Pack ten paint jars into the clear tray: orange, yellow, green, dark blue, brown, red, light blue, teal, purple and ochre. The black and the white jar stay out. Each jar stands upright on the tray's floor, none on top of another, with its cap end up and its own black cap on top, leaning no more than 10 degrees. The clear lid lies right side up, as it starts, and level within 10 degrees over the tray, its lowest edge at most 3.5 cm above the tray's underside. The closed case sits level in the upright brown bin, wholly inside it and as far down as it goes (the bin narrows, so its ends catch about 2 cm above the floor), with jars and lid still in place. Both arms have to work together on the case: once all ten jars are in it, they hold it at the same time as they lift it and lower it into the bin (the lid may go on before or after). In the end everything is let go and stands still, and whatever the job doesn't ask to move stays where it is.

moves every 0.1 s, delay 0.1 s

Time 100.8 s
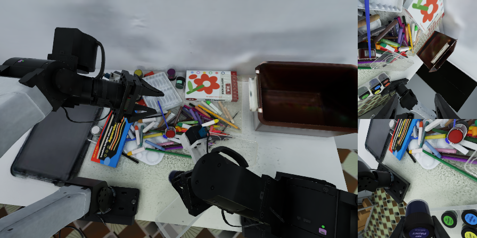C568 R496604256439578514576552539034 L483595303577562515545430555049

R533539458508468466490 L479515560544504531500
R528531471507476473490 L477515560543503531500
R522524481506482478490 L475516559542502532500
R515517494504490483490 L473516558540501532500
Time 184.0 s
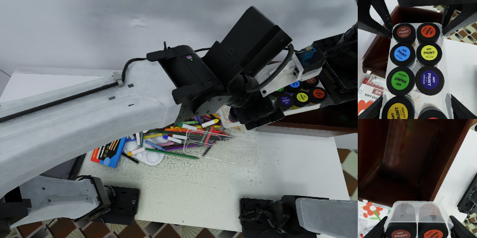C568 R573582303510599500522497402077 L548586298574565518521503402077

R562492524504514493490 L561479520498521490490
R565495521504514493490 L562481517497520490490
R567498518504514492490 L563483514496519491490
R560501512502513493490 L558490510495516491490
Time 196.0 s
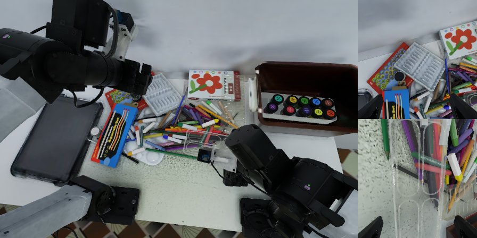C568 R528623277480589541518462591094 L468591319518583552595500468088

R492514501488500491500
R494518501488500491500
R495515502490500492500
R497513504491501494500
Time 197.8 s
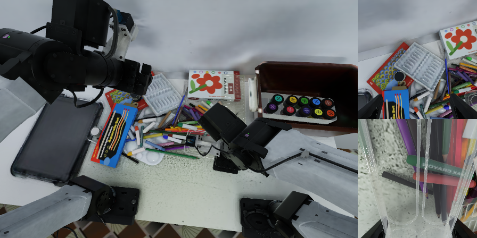C568 R527629281501598519519481596081 L468591319518583552595500468088

R497444483497500499490
R496447484497504501490
R499456485495510502490
R508461495494527505490
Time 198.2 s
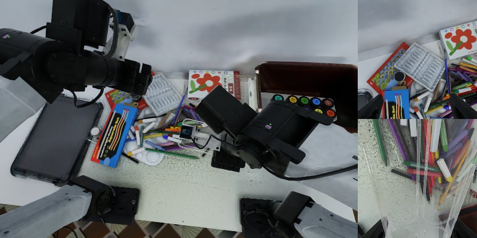C568 R523612282497597523522478595081 L468591319518583552595500468088

R512461505494541509490
R520460520497558513490
R525463529499567516490
R531475530499572514490
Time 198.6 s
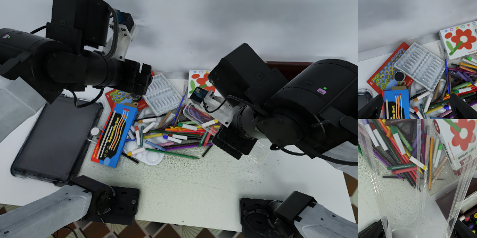C568 R529594291496596529569482570081 L468591319518583552595500468088

R533483530499574513490
R536491526497574511490
R539494525497575510490
R543498523495576508490
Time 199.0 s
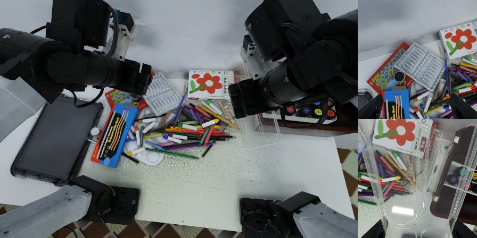C568 R540588301504596529599493512081 L468591319518583552595500468088

R545500520493576507490
R548502516490576508490
R549503513488576510490
R552505508487574512490
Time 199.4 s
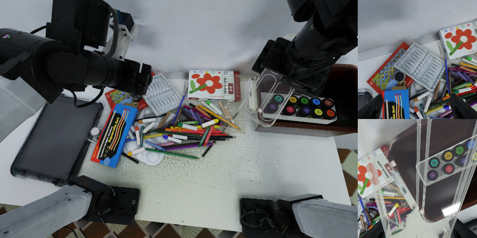C568 R559586313514598517572501430081 L468591319518583552595500468088

R551507505487573515490
R548512502489563515490
R543515501491553514490
R527524499494535511490
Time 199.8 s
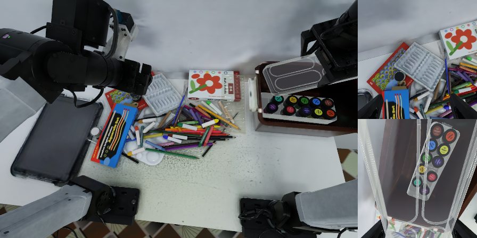C568 R581588318508600503509502400081 L468591319518583552595500468088

R515532500495521508490
R501544500496509505490
R494555501496503504490
R492561500496501504490
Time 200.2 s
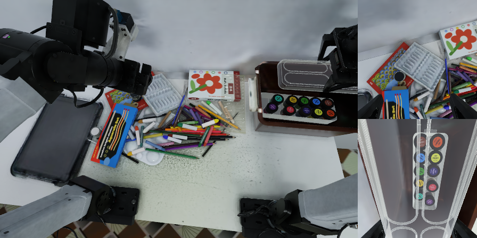C568 R587595317505600500490500400081 L468591319518583552595500468088

R493559500497500503490
R493551499497499503490
R492545497496499503490
R492533497496499503490
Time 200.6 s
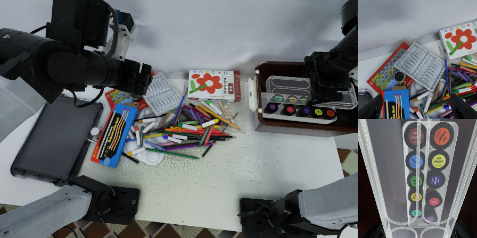C568 R586612316503600497489497401081 L468591319518583552595500468088

R492523496495499503490
R492516495496499503490
R492513493495498503490
R491512492495498504490
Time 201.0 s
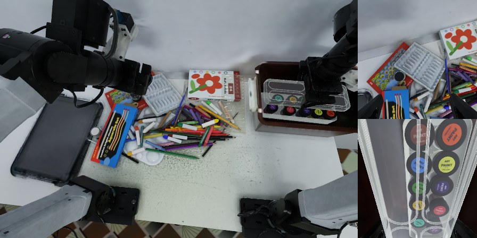C568 R586615317503600498488498401081 L468591319518583552595500468088

R491512491494498504490
R490512491494498504490
R490512491494498503490
R490512491494498503490
R491512491494498503490
R492512490494498503490
R492512490494498503490
R491512490494498503490
R491512490494498503490
R491512490494498503490
R491512490494498503490
R491512490494498503490
R492510491494499503490
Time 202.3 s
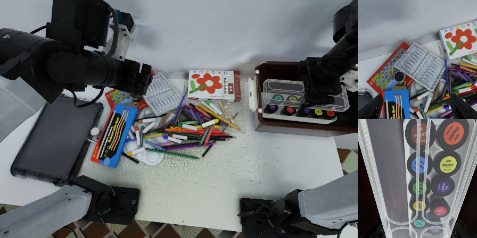C568 R586616316503600497488497401081 L468591319518583552595500468088

R494507494496499503490
R495503496497499502490
R496501496
R496501496
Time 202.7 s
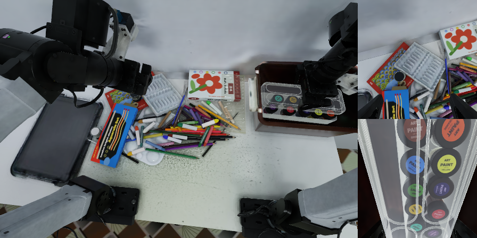C568 R585618316501600495489495401081 L468591319518583552595500468088

R496501496
R496501496
R496501496
R496501496
R496500496
R498500497
R499500498
hold
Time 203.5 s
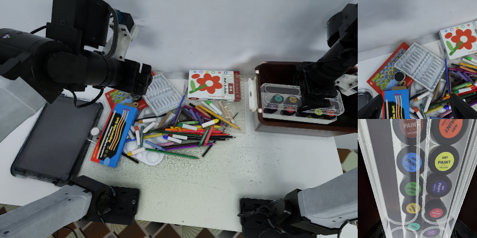C568 R585618315501600493489493401081 L468591319518583552595500468088

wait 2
R500501499
R500502499
R501505499498499501490
R501507499
R501508499497499501490
R501506499
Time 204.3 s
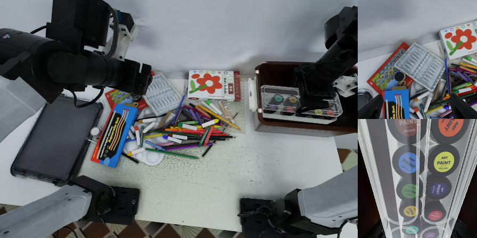C568 R584620314500600491490491401081 L468591319518583552595500468088

R502505498498500500490
R501505498498500500490
R501505496
R501506494497500501490
R500505492
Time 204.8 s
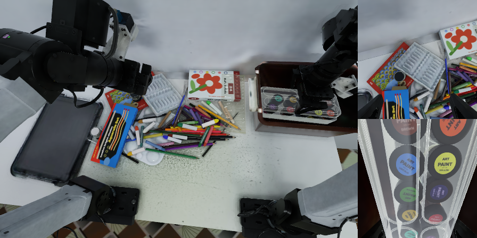C568 R584621314500599489490489401081 L468591319518583552595500468088

R499504490
R500506494500500501490
R501507499503500500490
R501507501508500499490
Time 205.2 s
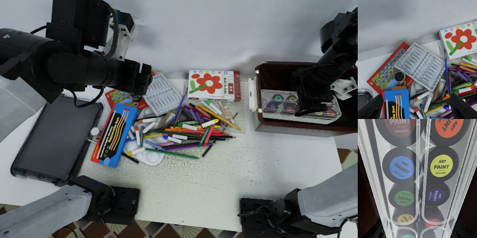C568 R585622313501599488491488401081 L468591319518583552595500468088

R499508500511500499490
R499507498511500499490
R499505496508501499490
R499503497505500500490
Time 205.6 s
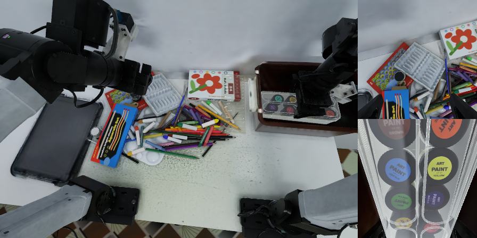C568 R585623312503600497490497401081 L468591319518583552595500468088

R499502497
R499501497501500501514
R499501497501500501512
R499501498501500501508
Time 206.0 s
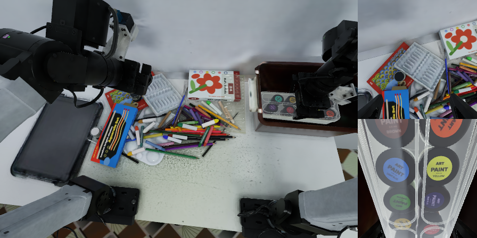C568 R584624311502600498490498401088 L468591319518583552595500468088

R502498502
R501494499500499500500
R500492496499499501500
R501476492497499502500
R502460488495499502500
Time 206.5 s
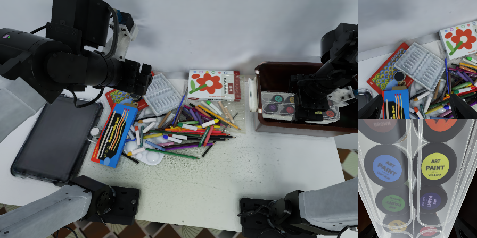C568 R583624310501600497490497401092 L468591319518583552595500468088

R504439490497499501500
R508426492
R511427496503500499500
R512434499505500498500
